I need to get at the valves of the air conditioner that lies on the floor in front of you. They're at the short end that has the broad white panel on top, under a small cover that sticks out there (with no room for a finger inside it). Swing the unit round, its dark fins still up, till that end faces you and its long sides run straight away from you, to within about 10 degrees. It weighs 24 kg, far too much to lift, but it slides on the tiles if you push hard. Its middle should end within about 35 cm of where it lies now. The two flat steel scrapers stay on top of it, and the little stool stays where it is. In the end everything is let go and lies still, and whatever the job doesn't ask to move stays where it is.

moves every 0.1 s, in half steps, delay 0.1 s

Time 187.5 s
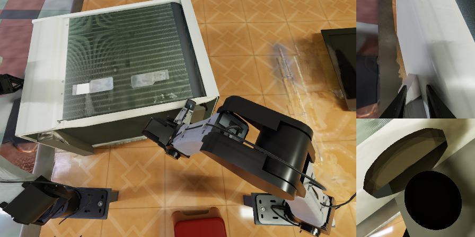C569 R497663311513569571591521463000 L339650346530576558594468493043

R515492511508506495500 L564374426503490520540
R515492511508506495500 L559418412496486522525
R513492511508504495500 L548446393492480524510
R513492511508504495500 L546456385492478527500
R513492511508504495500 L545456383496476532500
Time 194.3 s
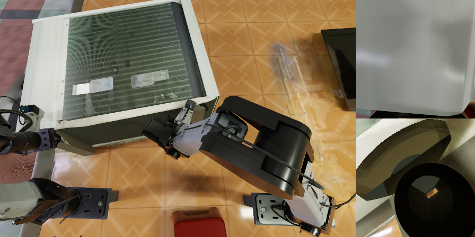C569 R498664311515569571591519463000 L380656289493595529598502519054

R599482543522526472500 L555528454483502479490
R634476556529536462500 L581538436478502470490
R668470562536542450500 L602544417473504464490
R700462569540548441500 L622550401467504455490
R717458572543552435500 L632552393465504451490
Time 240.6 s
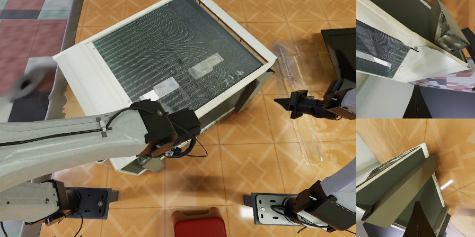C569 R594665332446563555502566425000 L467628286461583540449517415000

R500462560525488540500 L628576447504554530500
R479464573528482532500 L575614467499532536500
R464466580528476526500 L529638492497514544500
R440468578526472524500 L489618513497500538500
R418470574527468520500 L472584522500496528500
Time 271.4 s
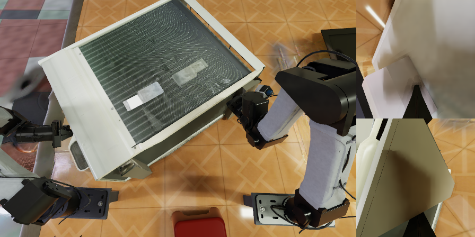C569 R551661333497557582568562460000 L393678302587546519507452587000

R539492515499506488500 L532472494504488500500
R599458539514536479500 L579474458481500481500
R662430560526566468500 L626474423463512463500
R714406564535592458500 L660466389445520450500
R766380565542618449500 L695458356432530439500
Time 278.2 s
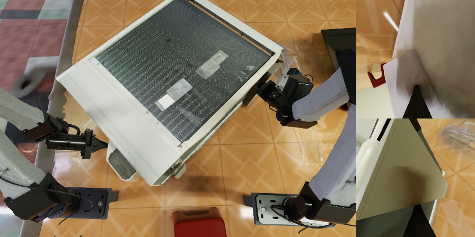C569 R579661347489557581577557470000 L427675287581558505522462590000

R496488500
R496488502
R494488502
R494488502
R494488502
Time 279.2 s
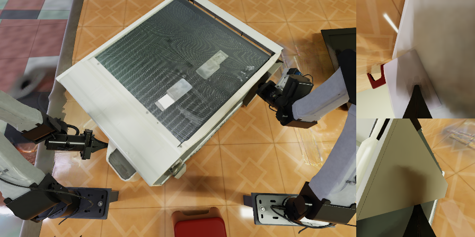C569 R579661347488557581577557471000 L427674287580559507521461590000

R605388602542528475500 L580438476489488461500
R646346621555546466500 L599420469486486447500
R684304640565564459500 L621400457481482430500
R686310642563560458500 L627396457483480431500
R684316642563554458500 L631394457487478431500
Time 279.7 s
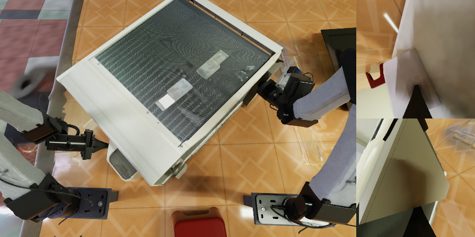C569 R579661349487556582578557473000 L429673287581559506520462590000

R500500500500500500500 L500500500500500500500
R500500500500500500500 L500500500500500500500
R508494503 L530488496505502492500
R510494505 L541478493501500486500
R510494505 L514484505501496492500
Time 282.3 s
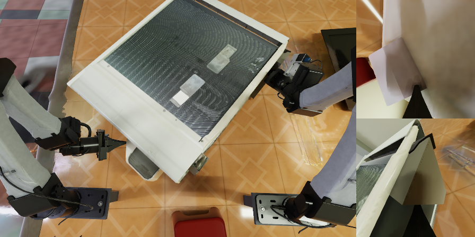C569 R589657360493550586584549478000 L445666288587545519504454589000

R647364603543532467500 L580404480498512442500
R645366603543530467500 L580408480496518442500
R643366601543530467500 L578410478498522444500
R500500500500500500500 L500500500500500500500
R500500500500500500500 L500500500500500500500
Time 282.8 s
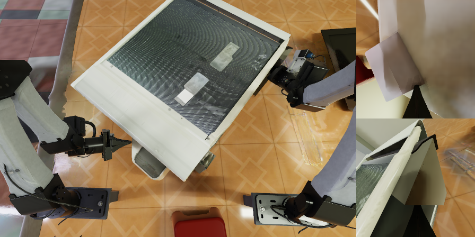C569 R592656364490549586586548483000 L449664288589541519502454589000

R506496500 L496498502
R506496502 L498492504506504496500
R506494502 L498492504508504499500
R506494502 L500490506510502499500
R506494502 L502490506508500497500
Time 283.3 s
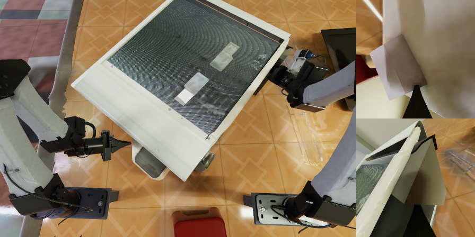C569 R592656364490549587586548483000 L449665287589542518504455589000

R506496502 L502490506506500496500
R506494502 L502490504
R499514508491506535500 L501520508499500508500
R493534512481512575500 L499550514497502520500
R491528515474516604500 L501544508494502530500
R491510517473518618500 L508522499497504536500
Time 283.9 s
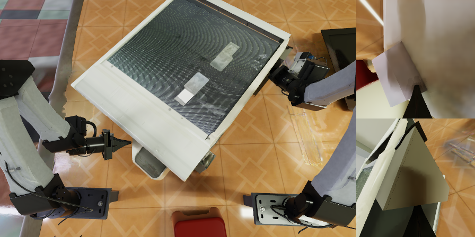C569 R593660364485553583574562474000 L448669289586547518507453588000

R490486521488514587500 L514498495504504532500
R490474527500506552500 L518484497506502529500
R503424570523504514500 L549448488507514490500
R514374611541506491500 L584410474506528450500
R519356622547508481500 L593394465503534432500
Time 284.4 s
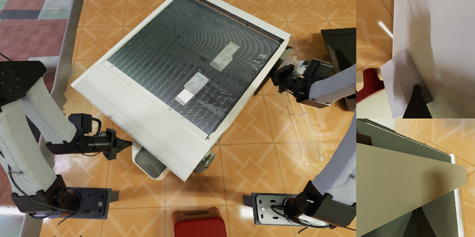C569 R592661364472552581541583461000 L449671289576563517519453586000

R530338633554510476500 L601380457504540422500
R532348637549508482500 L613382464509544426500
R530356639543504487500 L622384473515548433500
R500500500500500500500 L500500500500500500500
R500500500500500500500 L500500500500500500500
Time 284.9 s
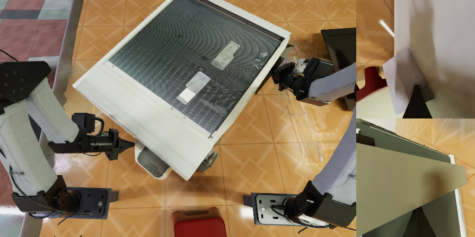C569 R593661366474552581540582460000 L451672287576564513521457588000

L519478513517510489500
R496498502 L524474508513510489500
R496498502 L512480503507504490500
R496498502 L510482505505504492500
R496498502 L508484505504504494500
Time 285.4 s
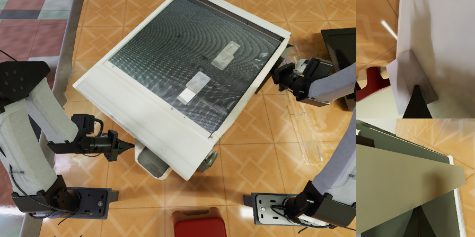C569 R594661366475552582540582460000 L451672287576563513522456587000

R496498502 L508484507506504494500
R496498502 L507484511508502495500
R496496502 L509484511508502495500
R496496504 L510484507506502494500
R496496504 L508484507506502494500
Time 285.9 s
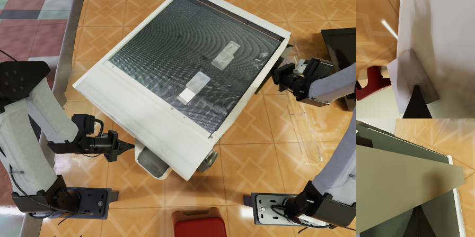C569 R594661366475553581540582459000 L451672286576563512523456587000

R496494504 L508484507506502494500
R498494504 L508484507506502494500
R498496504 L502484506505506492500
R496496504 L496484506503510490500
R496496504 L483478513503510486500
R496494504 L470474522509510485500
R496494504 L460470527511506481500
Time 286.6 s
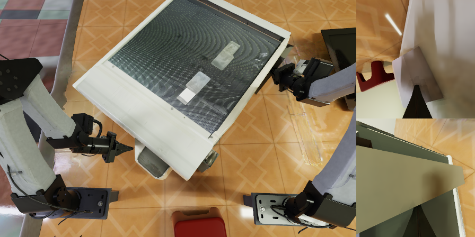C569 R594661366475553581540582459000 L448672283579561504523465591000

R496494504 L452470533514504479500
R496496504 L443470540518500475500
R496496504 L439474542518498473500
R496496504 L430474549526496472500
R496496504 L424474559532494472500
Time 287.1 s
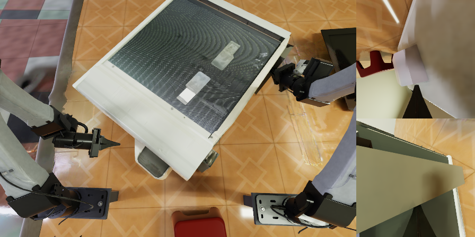C569 R594661366475553581540582459000 L437666287588548503513470595000

R496496504 L415476568542492475500
R496496504 L408476574546492477500
R496496504 L387478594555490492500
R496496504 L367480613562486508500
R498496504 L354480628563484521500
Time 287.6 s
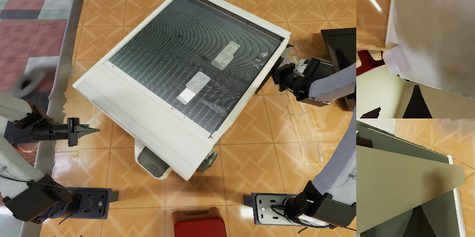C569 R594661366475553581540582459000 L416661302594530516500455589000

R498498502 L354478630558484526500
L376484637556492530500
L393486647554500532500
L456492657550514530500
L514498663548528528500
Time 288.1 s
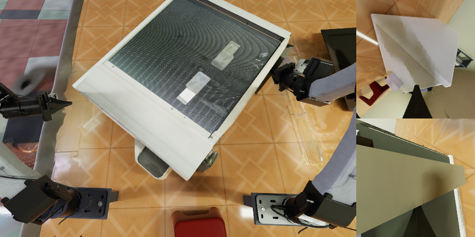C569 R594661366474552581540582460000 L386658330585541534509425566000

L567500623533532516500
L584502580520528505500
L570502531506516496500
L553500510502510494500
L544498499499506492500
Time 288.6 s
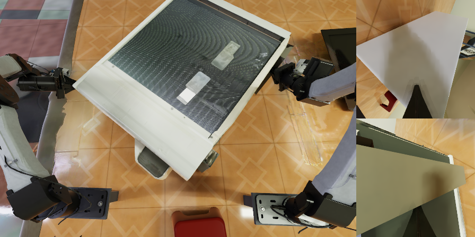C569 R594661366474552581540582460000 L396660349586545525529418549000

L545498493497506492500
L545496491497506492500
L541492493499504492500
L537490493498504494500
L535490492496506494500
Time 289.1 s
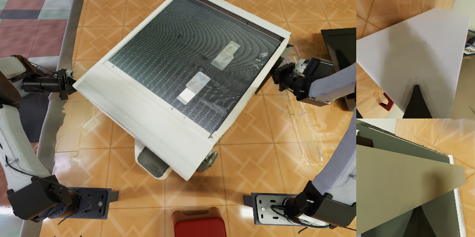C569 R594661366474552581540582460000 L399661348587544523528418550000

L535490492496506496500
L534490494496506498500
L535490492494506498500
L535490492494508498500
L535490492494508498500
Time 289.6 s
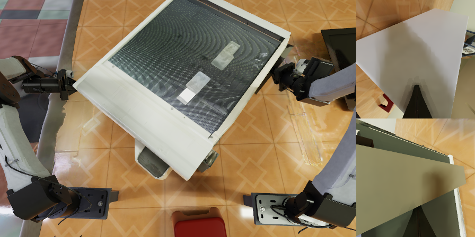C569 R594661366474552581540582460000 L399661348587543525527417549000

L535490492494508498500
L535490492494508498500
L534490494494508498500
L534490494494508498500
L534490494494508498500
L535490492494508498500
R500500504499504508500 L536492497496506496500
R497500510499508516500 L536494499498504494500
R501498510498514524500 L540496495496504496500
R507500513496518528500 L545498491494502498500
R517494515499518518500 L557502482486506497500
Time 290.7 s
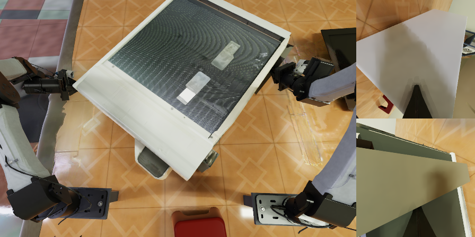C569 R593660366473551582535584459000 L399661348587542526526416548000

R524488522503518508500 L568504473478512494500
R592428561523538486500 L626534423453528489500
R659366600541562465500 L682562375429544483500
R683342608547570457500 L697566358421550482500
R704316615554580452500 L710572339415554482500
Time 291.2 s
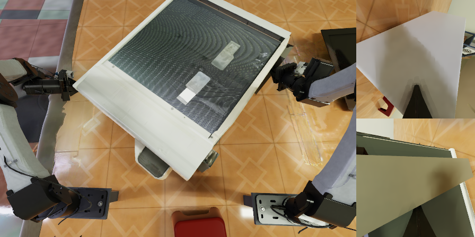C569 R593661366473550582526586456000 L399662348586542528526416547000

R694324614549572455500 L706568343423552482500
R675332609547560463500 L695560350435548487500
R500500500500500500500 L500500500500500500500
R500500500 L500500500500500500500
R510488497 L506510502494504498500
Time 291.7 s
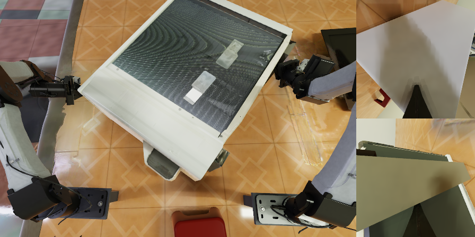C569 R598660370482550585526585455000 L404663343589541519524421556000

R512488497 L510516501
R512488497 L508512503
R512488497 L508504505
R512488497 L508502503
R512488497 L508502505
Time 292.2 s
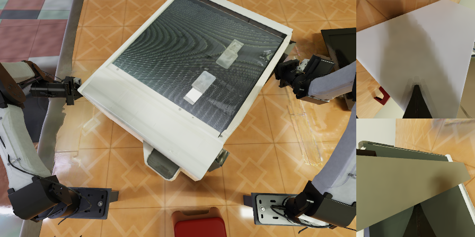C569 R598660370481550585526586455000 L404665343590540517523422558000

R510488497 L508502505
R510492497 L508502505
R510492497 L508502505
R510492497 L508502505
R510496501498504502500 L512500499504502504500
R512500505497506508500 L518496495505504510500
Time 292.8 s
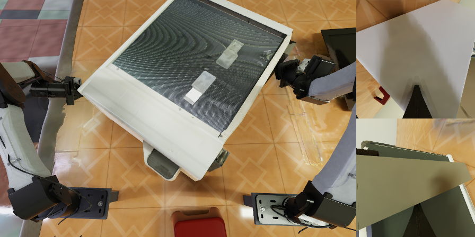C569 R598659370481549585527586457000 L404665343590540518524422558000

R514498507495506510500 L525494492503502512500
R515494509495508514500 L527480490499502512500
R521488516499508510500 L539486483489506507500
R525480520504510504500 L552492474482510501500
R572416559523526486500 L608516428459524491500
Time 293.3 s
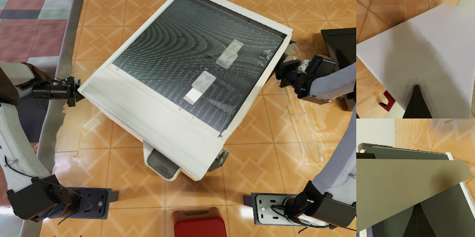C569 R598659370479550584522586455000 L404667342586546521529420553000

R617354597540544469500 L661538379437538483500
R633330606547550465500 L674542362429542481500
R648304615553556460500 L688546345421544478500
R644312617551550464500 L690542347427540479500
R634326612546542467500 L681538355437538479500
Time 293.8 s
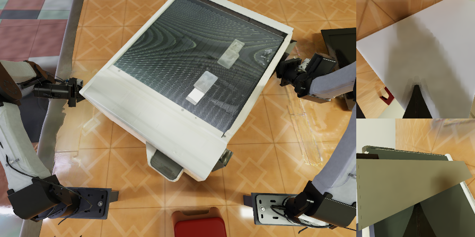C569 R600658372484549585522586455000 L407667340587547513532425558000

R622336609544534473500 L673530358443536482500
R500500500500500500500 L500500500500500500500
R500500500500500500500 L500500500500500500500
R504490494 L504506502
R504492494 L506510500
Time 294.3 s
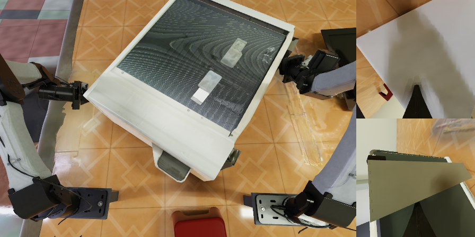C569 R602657374486549586523586455000 L411668337588546509532427560000

R504492494 L504508502
R504492494 L504502502
R504492494 L504502502
R504494494 L504502502
R502510500496496504500 L508476497504500500500
R500526506493490508500 L513450491508498503500
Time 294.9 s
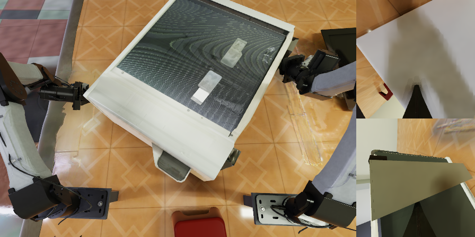C569 R602657374486548586523587455000 L411670337588546509532427561000

R499522508493484510500 L517452487508498503500
R501518510495482510500 L523458488504498500500
R507510515500488504500 L537476483496502496500
R511504519502496500500 L548486475486504493500
R548446558519516481500 L602504427463518485500
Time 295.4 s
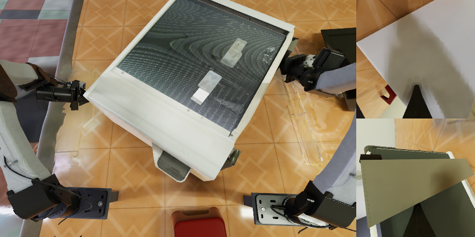C569 R602657374476549584522587455000 L410666336587548514534424556000

R585386596535532464500 L653518379441530478500
R598364607541538461500 L666520366436534475500
R610340618547544457500 L678524346428538475500
R604348618543538461500 L677520350432536475500
R500500500500500500500 L500500500500500500500
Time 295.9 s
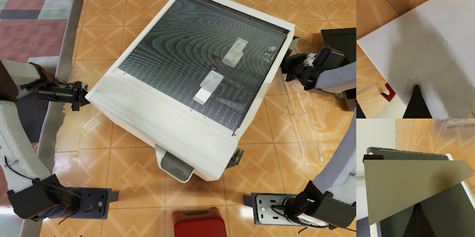C569 R604657376479549584523586455000 L412666334587548509534427559000

R500500500500500500500 L500500500500500500500
R504488496 L500506498492504497500
R504490498 L502508500494504498500
R504490498 L504510500
R504490498 L504504500
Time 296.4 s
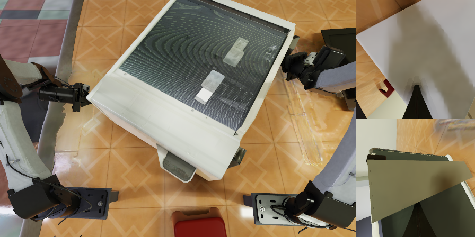C569 R604657376480549585524586456000 L413667333589546506533428561000

R504490498
R504490498
R502508504498496502500 L510486501504500502500
R497526510496492506500 L516472499508500505500
R499524512495488508500 L520472495508500503500
R499520516497486508500 L523468494504498502500
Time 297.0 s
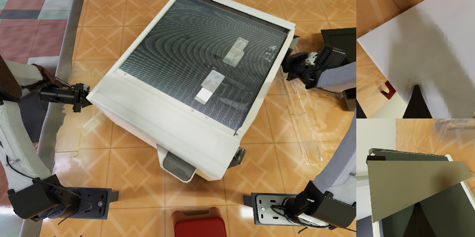C569 R604656376479549584524586455000 L413668333588547508534427559000

R503514520502490502500 L535476485496500498500
R506508525504496498500 L546482477488504493500
R538452563519514481500 L597496431465516483500
R569396601535528464500 L649508384444528476500
R580374612541534461500 L660510369438532475500
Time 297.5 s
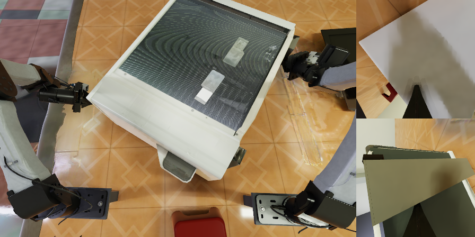C569 R604656376472549583523587456000 L413667333586549510536425556000

R591352623545540457500 L673512352432534473500
R587362623543534461500 L673508356438532473500
R500500500500500500500 L500500500500500500500
R500500500 L500500500500500500500
R500488496 L502506498
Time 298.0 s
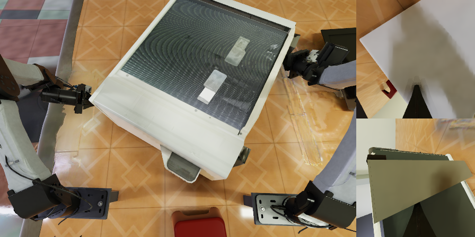C569 R606656378477550584525586456000 L415667331587549505537428559000

R500488498 L502510498
R500490498 L502508500
R498494500
R498496500
R498496500
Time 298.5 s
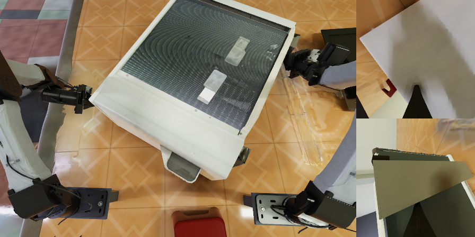C569 R606655378477549584525587457000 L415668331587548504537429559000

R498514504498500500500 L508488499502500500500
R495534510496502502500 L512474497504498498500
R499532512 L517476493502496498500
R501528514498506502500 L521474491500494496500
R507522519500506500500 L531476484495496492500
R511518521500508498500 L542478477489500489500
R556464556515528481500 L593484439470510478500
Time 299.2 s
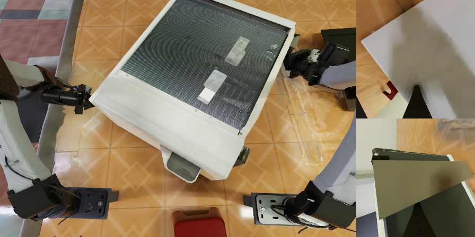C569 R606655378477549584525587457000 L415668331587550507537427557000

R602412590531546466500 L644490400452520468500
R617390599535552460500 L656490389446522468500
R633368606539560455500 L669490376440524466500
R623376605537552463500 L667488378444522466500
R605388602534542472500 L659486387454520469500
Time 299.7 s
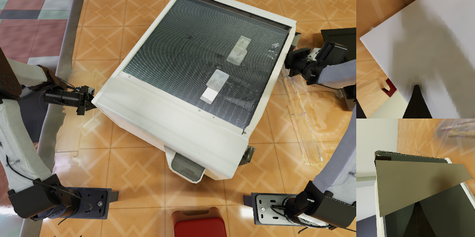C569 R608655381484549586527586456000 L419668328588547501537430560000

R500500500500500500500 L500500500500500500500
R500500500 L500500500500500500500
R506492496 L508502497
R506492496 L508504495
R506492498 L506502494
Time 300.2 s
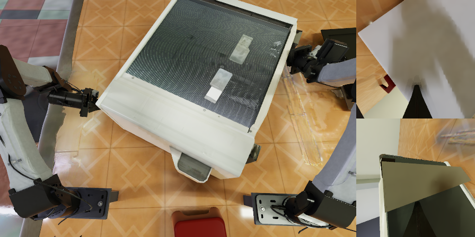C569 R610654383487548587527586457000 L422668326589545499536431562000

R504494498 L508502495
R502494500 L508502495
R502494500 L508502495
R502494500 L506502494
R500520504495500510500 L512486495502502502500
R495548510490498521500 L517470493508502505500
R497542514490498531500 L521470489508502505500
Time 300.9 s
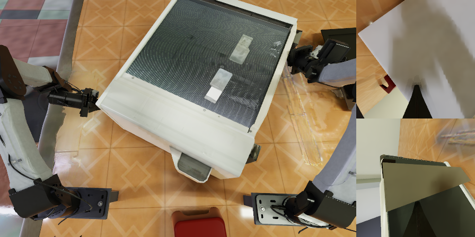C569 R611654382486548587526586456000 L422668326589546499537430561000

R497538516489498535500 L523466488506502502500
R503528516494504524500 L535472483496502498500
R511518521499506512500 L546476477490504493500
R542470553515522491500 L594476443473510480500
R572420587528536472500 L643474408458518469500
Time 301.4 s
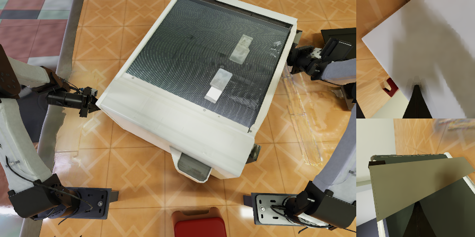C569 R610655383478549584515587453000 L422667326587549502539428557000

R583402596533540466500 L654472399452520466500
R595382603537546461500 L667472388447520462500
R500500500500500500500 L500500500500500500500
R500500500500500500500 L500500500500500500500
R494504498 L500500500
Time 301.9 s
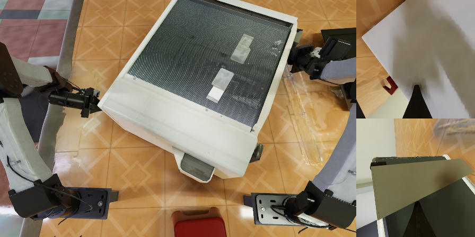C569 R611655384481549585515587453000 L424667325587549499540429558000

R494506498
R492506497
R494506500
R494506500
R494506500
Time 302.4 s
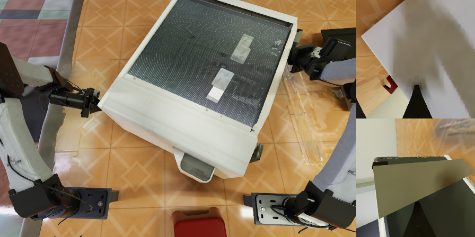C569 R611655384481548586515587454000 L424667325588548498540430559000

R490536501493492510500 L506484500502500500500
R488564503487486517500 L510470499504500500500
R488560505486482523500 L512472497
R488556505488480525500 L517472493
R489538509495486516500 L525474488498500496500
R493524514500492506500 L535474485494500494500
